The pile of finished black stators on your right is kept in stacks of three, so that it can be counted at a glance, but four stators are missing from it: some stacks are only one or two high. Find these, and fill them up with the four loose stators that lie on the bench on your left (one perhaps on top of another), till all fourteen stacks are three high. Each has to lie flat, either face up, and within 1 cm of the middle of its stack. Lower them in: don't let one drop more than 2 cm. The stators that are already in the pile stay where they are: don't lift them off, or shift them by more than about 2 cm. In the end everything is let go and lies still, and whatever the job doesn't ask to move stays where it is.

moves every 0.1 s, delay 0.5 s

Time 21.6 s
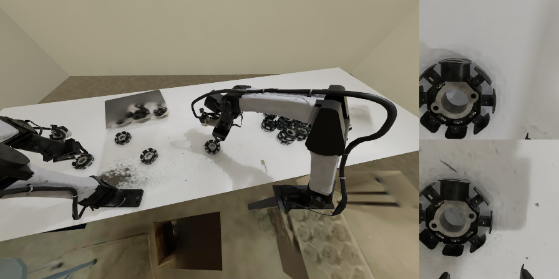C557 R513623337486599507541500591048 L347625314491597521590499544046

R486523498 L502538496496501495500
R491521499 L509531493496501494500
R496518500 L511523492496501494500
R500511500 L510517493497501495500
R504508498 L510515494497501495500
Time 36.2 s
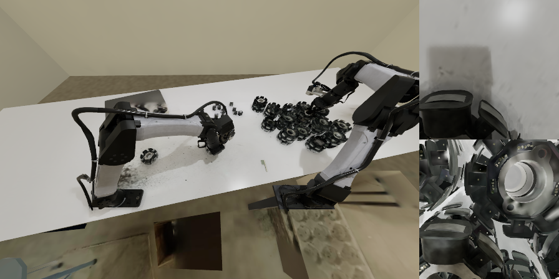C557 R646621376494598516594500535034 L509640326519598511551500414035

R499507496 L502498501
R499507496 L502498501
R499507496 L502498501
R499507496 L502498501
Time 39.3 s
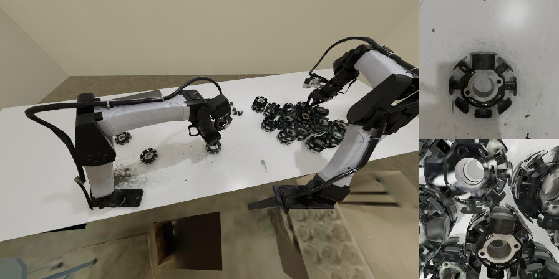C557 R633609375492599513592502538043 L502618328520597513555500417047

R464493486502499498500 L452498507500488500500
R464494486502498498500 L452499507500488501500
R465494486502498499500 L452499507500487501500
R466495486503499499500 L452500507500487501500
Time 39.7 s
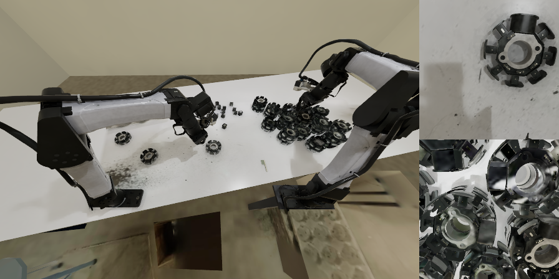C557 R620609371491599512591503542043 L487618330518597514563500422047

R466495486503499499500 L452500507501487501500
R465495486502499499500 L452501507501487501500
R465495486502499499500 L451501506501487501500
R466496487502499499500 L451502505500487501500
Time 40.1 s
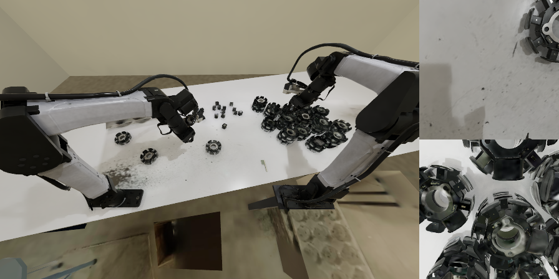C557 R606610366491599511589503546043 L473617332517597516571499430047

R466496487502499499500 L452502505500488501500
R466495487503499499500 L452502504500488501500
R466496487503499499500 L453502504500489501500
R466496487503499499500 L453503503500490501500
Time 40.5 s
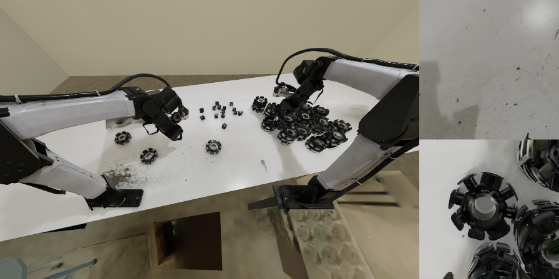C557 R593611362490599511587503550043 L459617334515597518580499439047

R467496488502499499500 L454503502499490501500
R467496488502499499500 L454504501499491501500
R467497488502499499500 L454504501499491501500
R466498489503499499500 L455504500499492501500
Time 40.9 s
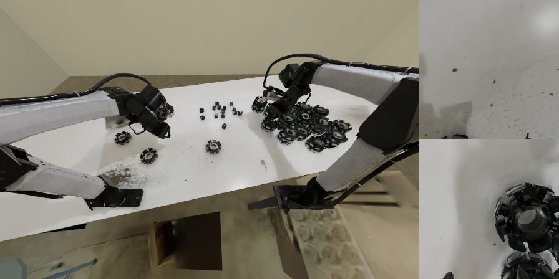C557 R579612358490599511584502554043 L444616337512597520588499452047

R466499489502499499500 L456504499499492500500
R467501489501499499500 L457504498498493500500
R467502490 L457504498498494500500
R465503492501500499500 L458504498498495499500
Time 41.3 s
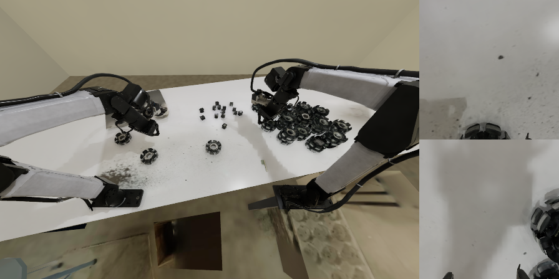C557 R566613353490599511581502558043 L430616339508597523594500465047

R463502494502500499500 L458505497498495499500
R462500496503500500500 L459506497498496499500
R462499497503500500500 L460508497498496499500
R462500497503500500500 L462512498498497499500
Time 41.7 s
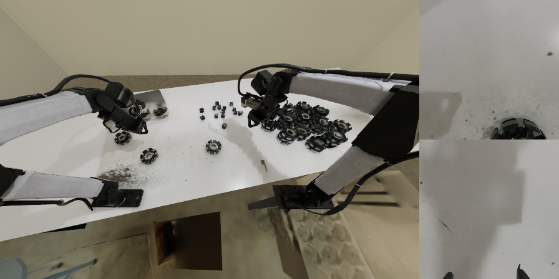C557 R553613348489599511578502562043 L415616342505597524597501476047

R462501496503500500500 L463517500498498499500
R462503495502500500500 L468522499497500499500
R462504495 L473525497496502498500
R465507495502501499500 L482525495496503498500
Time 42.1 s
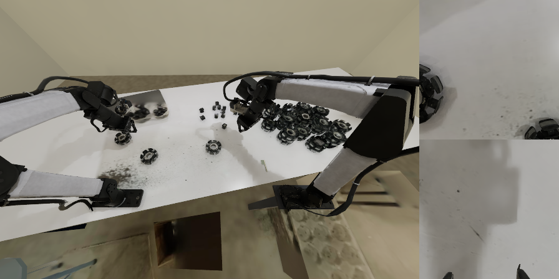C557 R541615343490599510576502565043 L400616343502597525599501486047

R470508496 L489522494496503498500
R477507498502501499500 L495518493496503498500
R482506501503501500500 L498514493496502497500
R485505503503501500500 L499512493496501497500
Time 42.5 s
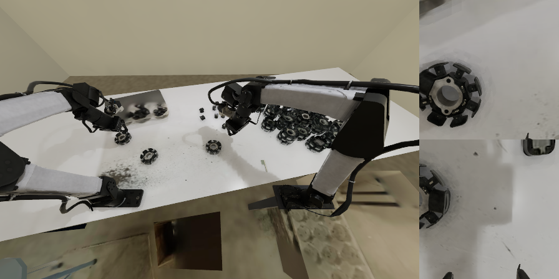C557 R527617339489599510574502567043 L387618345500596526600502491047

R488505503503502500500 L500511493497500497500
R489505503503502500500 L500510493497500498500
R491504504 L500509493497500498500
R493505503 L500509492497500498500
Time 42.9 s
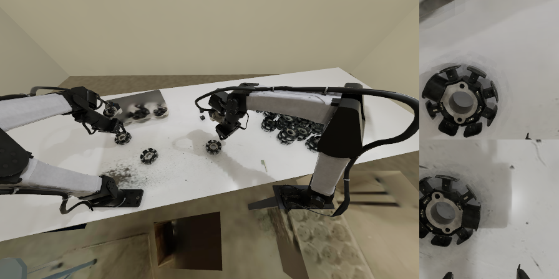C557 R518620335490599509573501568043 L383622346500597526599502489047

R493506503 L500508494498500498500
R493506503 L500505496
R495506503 L500503499
R497505504
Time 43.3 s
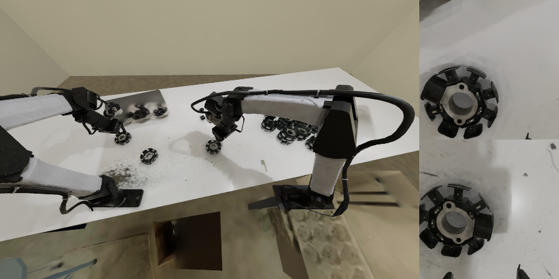C557 R514622334489599510574501568043 L383623346501597525599502489047

R498502504
R499502504
R499502504
R499502504
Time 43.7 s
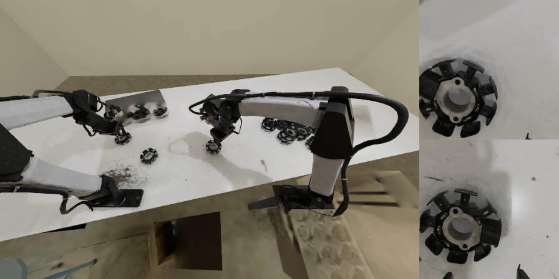C557 R512624334489599511574501567043 L383625344503597523599500489047

R499502504
R499501504
R499500503
R498498503
R498497502
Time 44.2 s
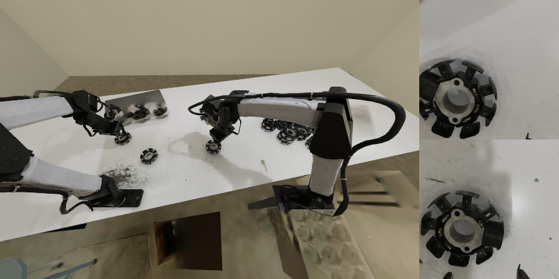C557 R512624334489599511574501567043 L383625344503597523599500489047

R499498501
R499499500
hold
hold
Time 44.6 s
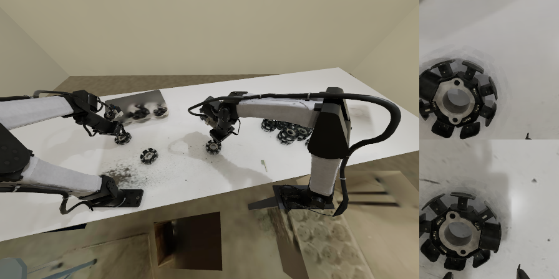C557 R512625334490599512574499567043 L383625344503597523599500489047

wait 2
R497510501499499500505 L497510504
R495518503499499500505 L495518508
R496519502 L496518505
R499519499 L498517501
R501517498 L498515502
R503518497 L499514501
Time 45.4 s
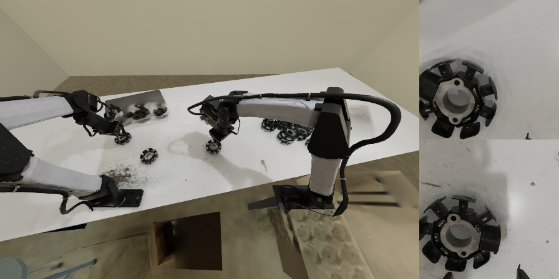C557 R511625335490599513574499567044 L383625344503597524599500489047

R506517494498499497500 L500509499
R508515493497500497500 L501503499
R507511494497500497500
R507509494498500497500
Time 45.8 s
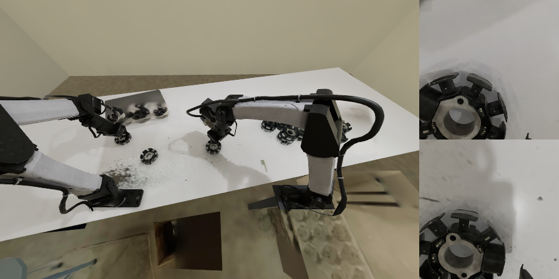C557 R509629337488598514574500567047 L381631347502597524599500489047

R507509494498500498500
R507508495498500498500
R506510496 L500504501
R503509498 L500507501
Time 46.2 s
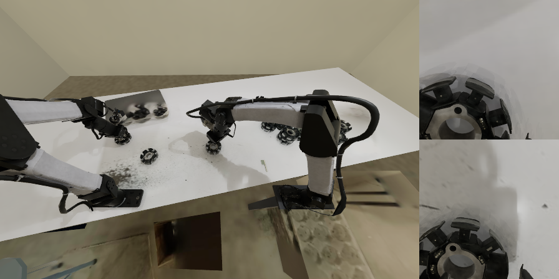C557 R508632337488598514574500567047 L381634346503597523599500489047

R502510498 L501509499
R501508499 L501509498
R502510499 L501508499
R502511499 L500509500
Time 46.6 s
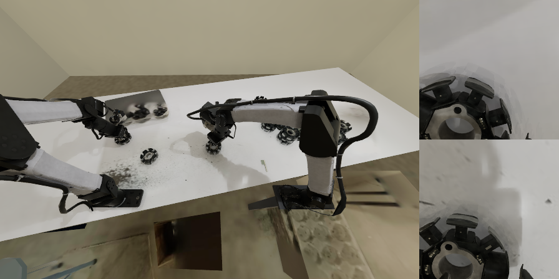C557 R509634336489599513574499567047 L381635347503597523599500489047

R502512498 L501508499
R502509498 L501506499
R502506498 L501503499
R502503499 L500502498
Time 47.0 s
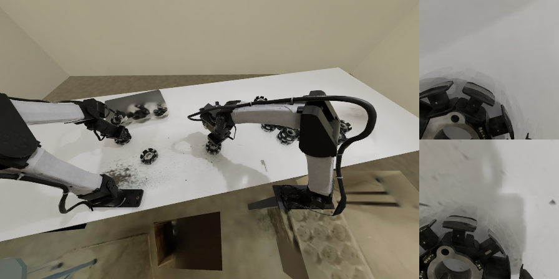C557 R509635336489598513574499567047 L381637347503597524599500489047

R502503499 L500502498
R501503499 L500502498
R501502499 L500502498
L500502498
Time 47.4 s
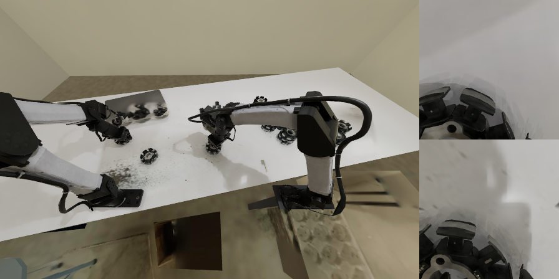C557 R510638336489599513574499567047 L381639347503597524599500489047

L500502498
L500502498
L500502498
L500501498
L500501498
